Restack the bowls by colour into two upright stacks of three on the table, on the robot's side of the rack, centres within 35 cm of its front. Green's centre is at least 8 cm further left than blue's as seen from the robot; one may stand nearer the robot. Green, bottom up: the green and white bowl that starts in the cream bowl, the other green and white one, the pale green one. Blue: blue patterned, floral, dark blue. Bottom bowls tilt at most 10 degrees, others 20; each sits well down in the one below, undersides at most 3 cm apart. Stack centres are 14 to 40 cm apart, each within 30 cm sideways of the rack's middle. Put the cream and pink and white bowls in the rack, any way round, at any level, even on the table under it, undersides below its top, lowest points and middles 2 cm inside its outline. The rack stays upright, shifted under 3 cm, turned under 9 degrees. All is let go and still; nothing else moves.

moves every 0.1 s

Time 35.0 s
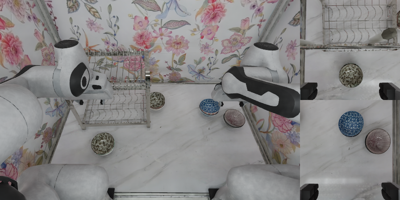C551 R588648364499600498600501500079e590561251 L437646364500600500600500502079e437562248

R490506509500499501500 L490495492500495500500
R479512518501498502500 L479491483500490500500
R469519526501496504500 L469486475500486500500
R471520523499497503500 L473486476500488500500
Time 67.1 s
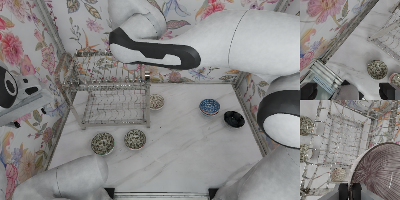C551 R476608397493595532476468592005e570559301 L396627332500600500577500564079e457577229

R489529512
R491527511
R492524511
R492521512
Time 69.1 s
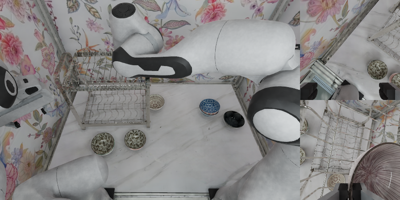C551 R473621400491594533476465591005e568561304 L396627332500600500577500564079e457577229

R499497500
hold
hold
hold
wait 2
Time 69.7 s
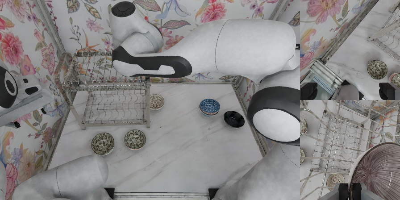C551 R473621400490594534477465591005e567561304 L396627332500600500577500564079e457577229

hold
hold
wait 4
R501506500
R501512500
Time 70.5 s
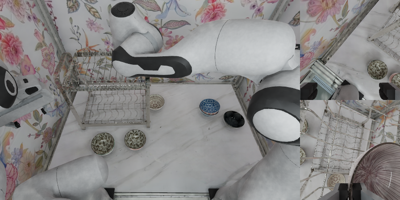C551 R473621400491594533476466591005e567561304 L396627332500600500577500564079e457577229

R501512500
R501510499
R501506499
R501503499
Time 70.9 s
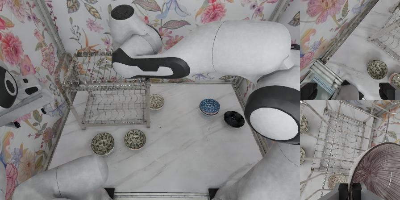C551 R473624400492594533476467591005e567561305 L396627332500600500577500564079e457577229

R501502498
R501502498
R501502498501499502517
R502502498500499501517
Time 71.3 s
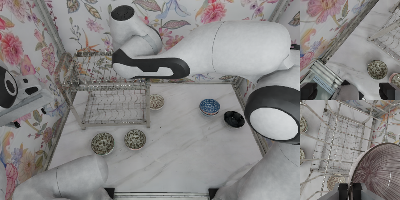C551 R473624400491594533476465591014e567561305 L396627332500600500577500564079e457577229

R502501498500500501516
R503501497
R503501497
R503501496
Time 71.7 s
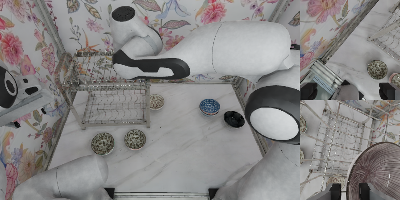C551 R473624400490594533476465591022e567561304 L396627332500600500577500564079e457577229

R503500497
R502499498
R502484494
R502469490
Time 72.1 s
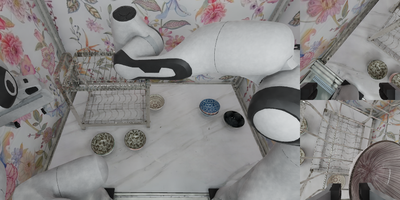C551 R474623399490594534476465591022e568560303 L396627332500600500577500564079e457577229

R503450486500495500500
R503436482499491499500
R501451472499489499500
R499471463498488499500
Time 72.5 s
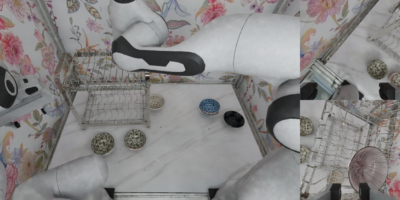C551 R475607393488593536472462588022e573558297 L396627332500600500577500564079e457577229

R498493458498488499500
R498511454497488498540
R499519453497488498540
R498521453498488499540
